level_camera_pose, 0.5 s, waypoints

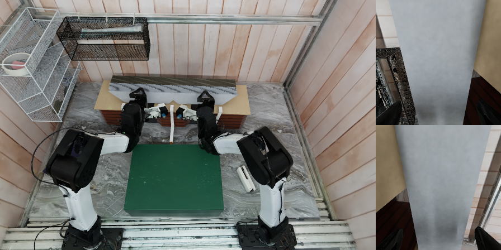R 81 740 627, 4 15 99, -1 -99 15, 89. L -184 737 636, 4 17 98, -3 99 -17, 89. Camera 898, 1 83 56, 100 -1 0
R520685407504515599499401515089 L454684409504517598497599483089

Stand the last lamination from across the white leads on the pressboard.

R520684406504514599500401514091 L454684409504516599498599484091
